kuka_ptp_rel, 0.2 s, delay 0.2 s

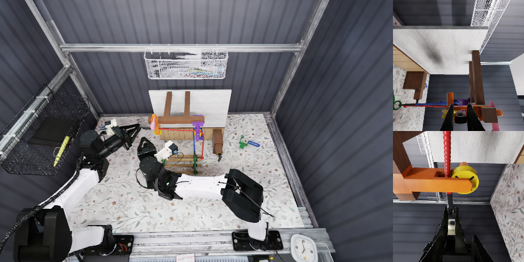R joints 69 110 77 33 49 89, 314 145 291, 94 33 -1, -1 -2 -100, 32. L joints -1 73 43 30 42 -90, 382 184 303, 73 -68 0, 0 0 100, 13. Camera -131 -53 891, 64 -2 -77, -2 -100 0

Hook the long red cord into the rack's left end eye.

R: PTP_REL {A1 0.09, A2 0.13, A3 0.02, A4 0.14, A5 0.13, A6 0.03}
R: GRIP(32.3)
L: PTP_REL {A1 -0.34, A2 -4.02, A3 -3.00, A4 -1.04, A5 -2.39, A6 -0.01}
L: GRIP(0.0)
